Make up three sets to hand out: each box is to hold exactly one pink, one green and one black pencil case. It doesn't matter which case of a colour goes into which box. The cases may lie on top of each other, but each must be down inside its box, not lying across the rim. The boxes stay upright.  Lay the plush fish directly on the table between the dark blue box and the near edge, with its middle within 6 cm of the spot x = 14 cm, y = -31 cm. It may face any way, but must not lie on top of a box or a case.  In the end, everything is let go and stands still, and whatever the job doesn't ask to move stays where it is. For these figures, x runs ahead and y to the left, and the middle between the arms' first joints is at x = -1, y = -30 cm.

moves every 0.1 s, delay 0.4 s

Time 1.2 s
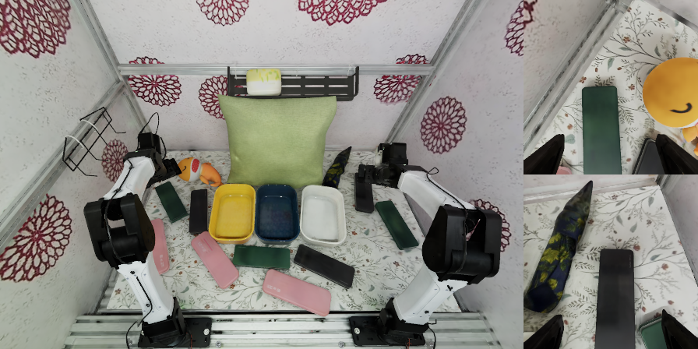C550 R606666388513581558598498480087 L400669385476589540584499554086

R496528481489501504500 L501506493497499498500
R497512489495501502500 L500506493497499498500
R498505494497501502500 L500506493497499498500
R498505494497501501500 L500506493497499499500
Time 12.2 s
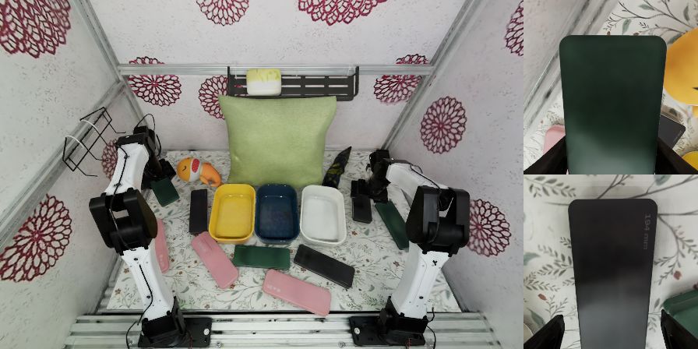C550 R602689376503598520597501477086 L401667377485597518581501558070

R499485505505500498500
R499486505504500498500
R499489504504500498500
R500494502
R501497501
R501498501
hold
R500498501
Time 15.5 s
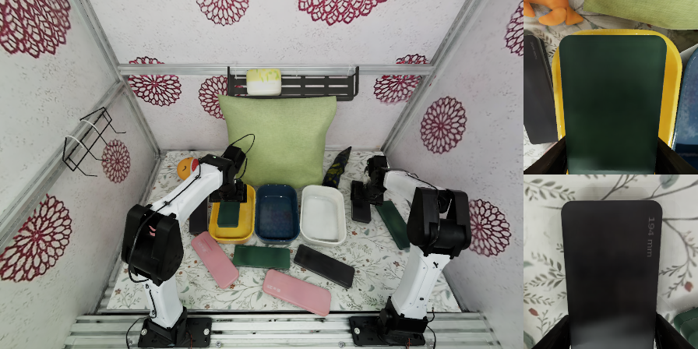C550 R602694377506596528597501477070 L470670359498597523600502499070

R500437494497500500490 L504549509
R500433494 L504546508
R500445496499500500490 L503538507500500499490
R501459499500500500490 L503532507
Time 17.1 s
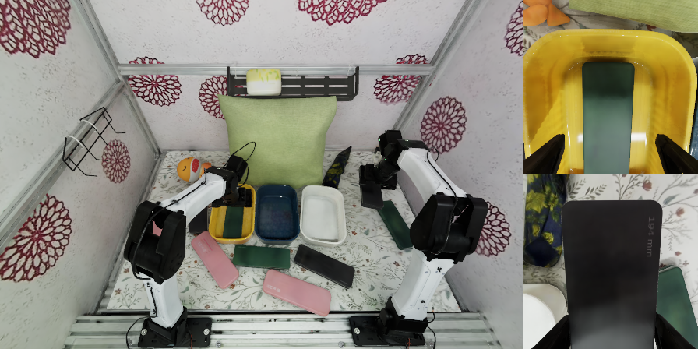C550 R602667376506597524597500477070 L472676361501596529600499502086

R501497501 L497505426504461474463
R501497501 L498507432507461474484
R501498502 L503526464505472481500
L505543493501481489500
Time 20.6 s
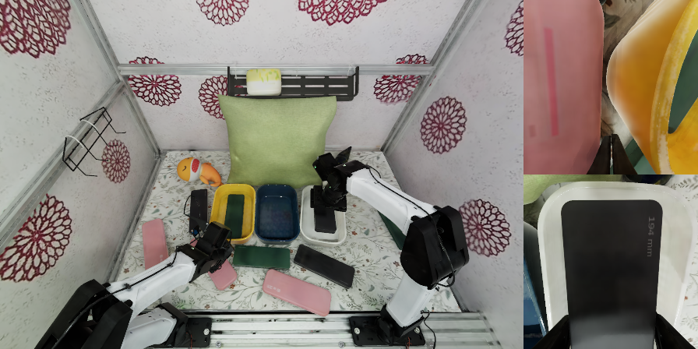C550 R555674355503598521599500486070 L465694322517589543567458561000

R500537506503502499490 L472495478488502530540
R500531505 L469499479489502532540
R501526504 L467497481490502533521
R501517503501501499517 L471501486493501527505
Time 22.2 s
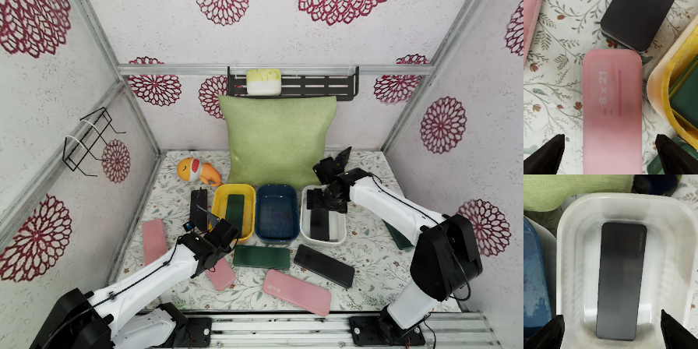C550 R551670352499595532600503495085 L452684315477591535579497561086

R459498423506447505500 L494502494497501504500
R458501422505447506500 L495502494497501504500
R459504422504448506500 L495502494497500504500
R470525442502461505500 L495502494497500504500
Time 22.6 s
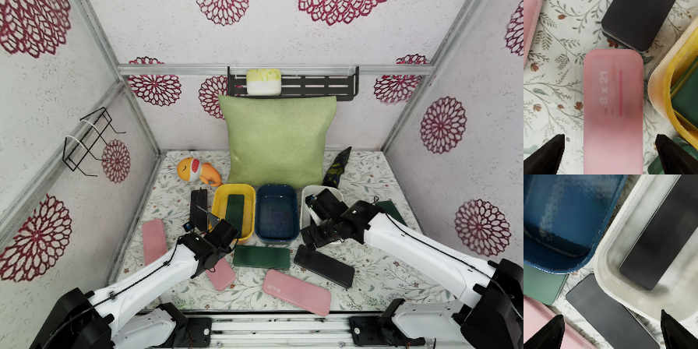C550 R541669323486595528589500546085 L452684315476591535579497562086

R479543461501473505500 L495502494497501504500
R489548483501487504500 L495502494497501504500
R489539494501493504500 L495502494497501504500
R485518500502496506500 L495502494497501504500
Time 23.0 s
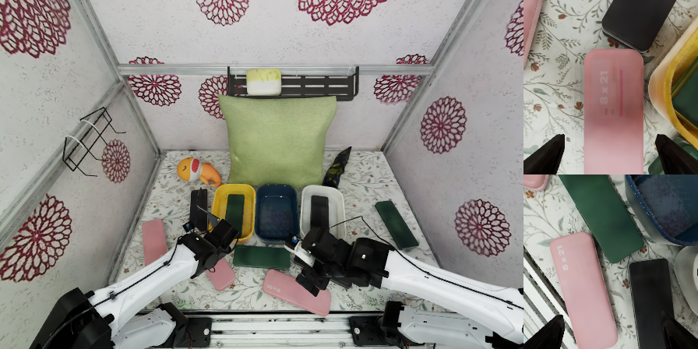C550 R528670297468592520551500586085 L452684315476591535579497562086

R486506501502497506500 L495502494497501504500
R490500499501497505500 L495502495497501504500
R494501497500497503500 L496501496497500503500
R497503496 L497501497
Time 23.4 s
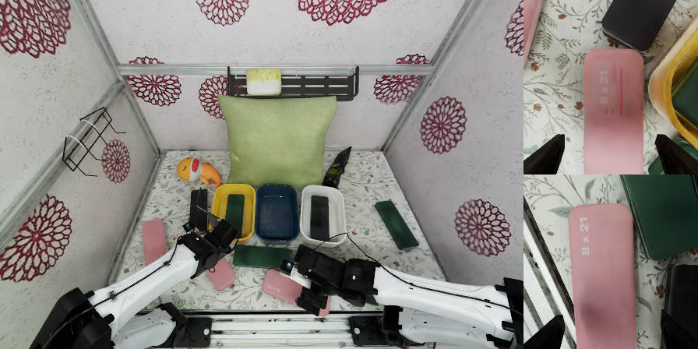C550 R528684290466593514538500592085 L452684315476591535579497562086

R498503496 L498500499
R499503496
R499504495
R499504496
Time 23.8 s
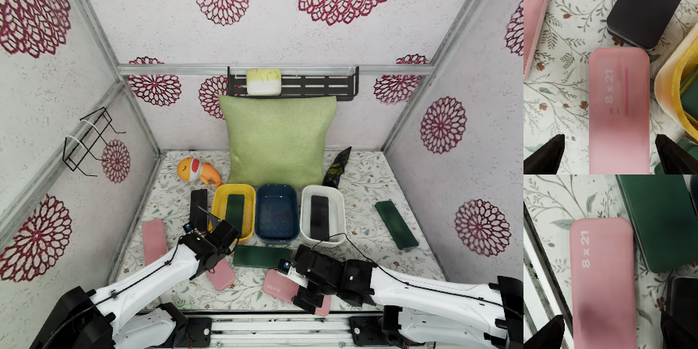C550 R525684291462591516538499593085 L451685314474591533579501561086

R499504496
R499504496
R499504495
R499504495
R500504496
R500503496 L501499501
R500503496 L501499501
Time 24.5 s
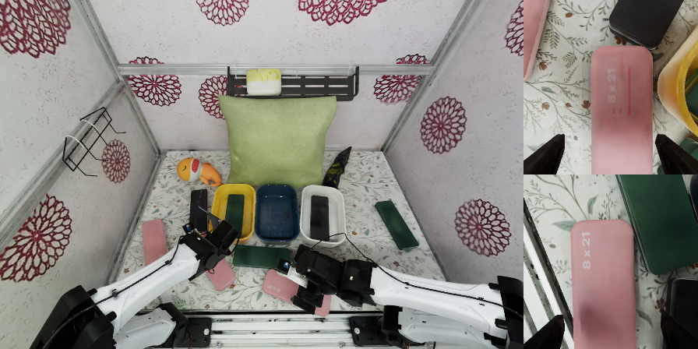C550 R525684291462591516537499593085 L451685313473591532579502561086

R500504494 L508501503
R500505491 L514503505501499500500
R500505492 L512502505
R500503494 L508500505502498498500
R500502498 L504497505503497497500
R500501498 L504497505503498497500
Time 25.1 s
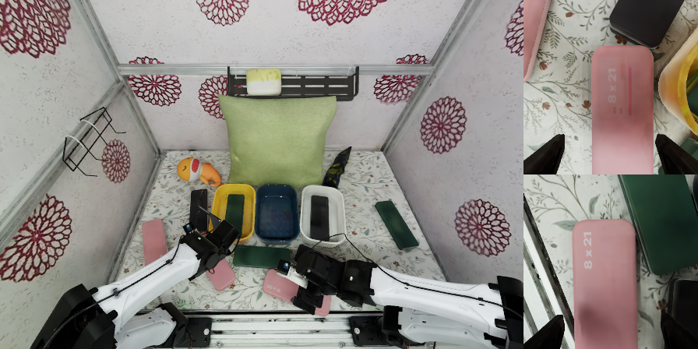C550 R524684290462591515536500593085 L451685313473591531579503561086

R500501498 L504497505503498498500
R500501498 L504498504503499498500
R500501498 L504498504503499498500
R500501498 L504498504503499498500
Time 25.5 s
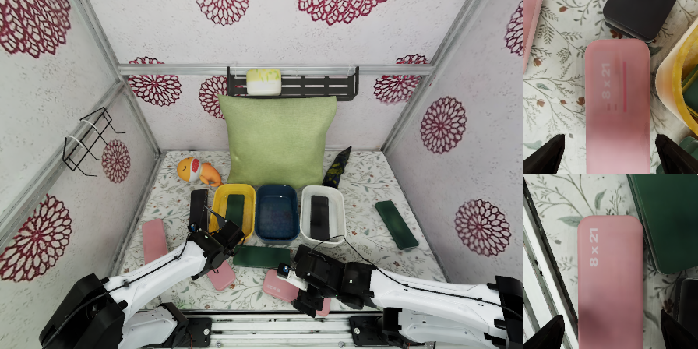C550 R525685289462591514535500594085 L453686314472591530579505561086

R500501498 L504498504503499498500
L504498504503499498500
L504498504502499498500
L504498504502499498500
L503498504502499498500
L503499503502499498500
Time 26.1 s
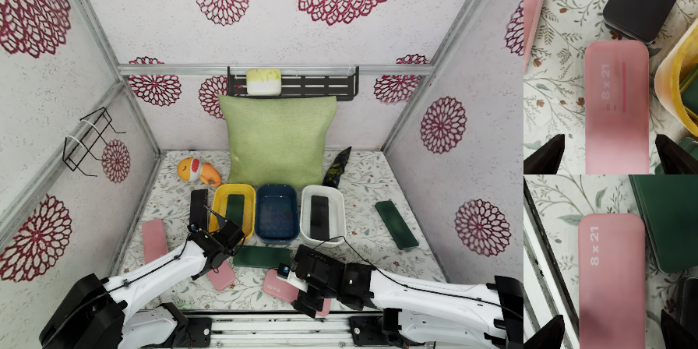C550 R525686289462591514535500594085 L453686314471591530579505561086

L503499503502499498500
L503499503
L503499503
L503499502
L502499502
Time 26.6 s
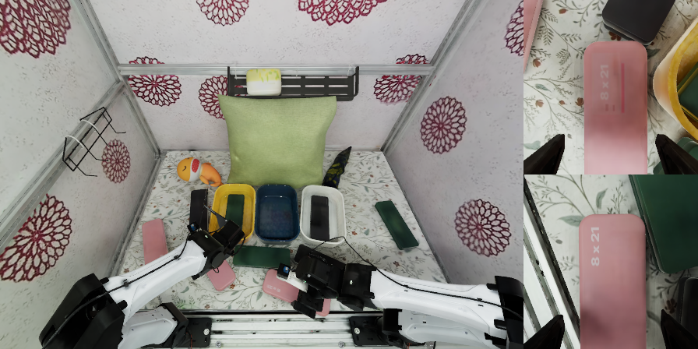C550 R525686288461591514535501594085 L453686314472591531579504561086

L502499502
L502499502
L502499502
L502499501
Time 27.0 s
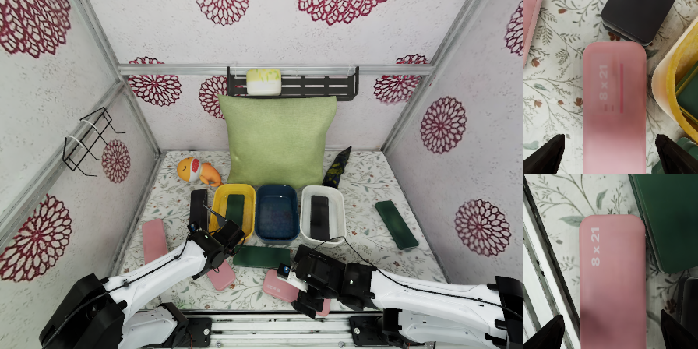C550 R524685288461591514535501594085 L453686314472591531579503562086

L502499501
L502499501
L502499501
L501499501
hold
L502499501
R499504501501499501500 L506507504502500498500
R497509501501499503500 L510514507503500497500
R498514501 L509520506502500498500
R497516502 L504524502
R495516502 L501522499
R496517502 L500520499
R497516502500500500500 L499523496
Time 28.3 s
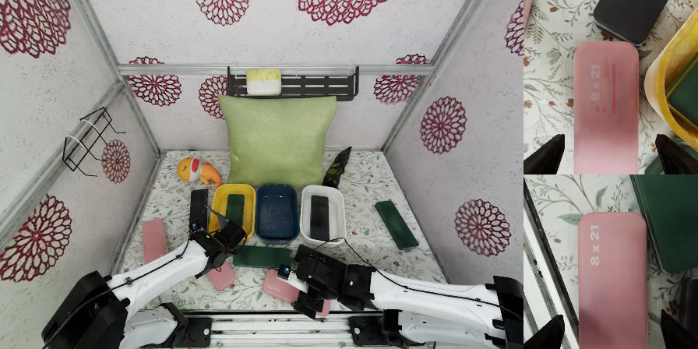C550 R525687288461591514535501594085 L455687316474591533579500562086

R498513501 L500526495497499498500
R498511501 L501527493496499497500
R500510500500500499500 L501528490494499496500
R501508500500500498480 L502527489493499495479
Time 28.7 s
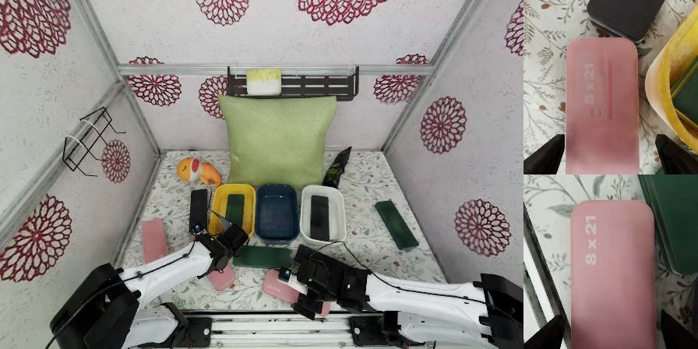C550 R525693288460590515535501594085 L455690317471589536579501561086

R501505500499500498480 L503526487492499495479
R504503499499500497488 L503524485491499494488
R507503498498500495490 L506523485491499492500
R509491497498500494489 L504510482490499493500
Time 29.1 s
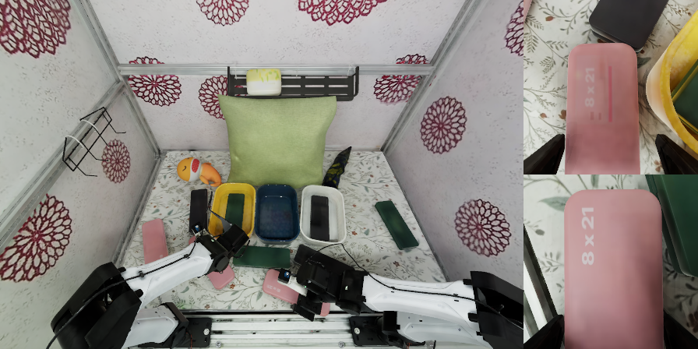C550 R525696288460590514535501594081 L454690318468586539579502561081

R510480497498500494489 L500498478489499494500
R509461497498500494490 L498478476489499494500
R505446499499500497490 L495459475490499495500
R504440499499500497490 L492445479493499497500
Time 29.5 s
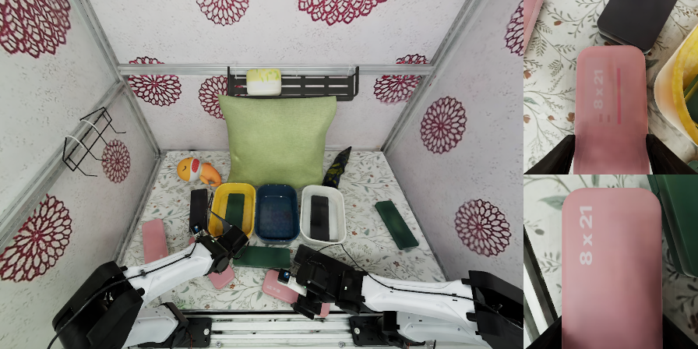C550 R525696288460591514535501594077 L452690317465586538579505561066

R508442498498500496490 L487443478492499500500
R507454499498500496490 L487457480493499501500
R503463501499500498490 L491468484494500500500
R503479500 L493485486494500500500
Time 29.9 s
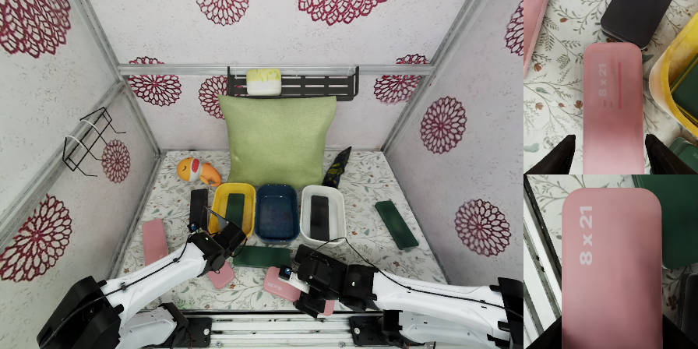C550 R525683288461591514535500594077 L454681315471589536579501561065

R503489500 L495495489494500500500
R503495500 L496501491495500500500
R501495501 L497502492496500500500
R499494502 L499502494496500499500
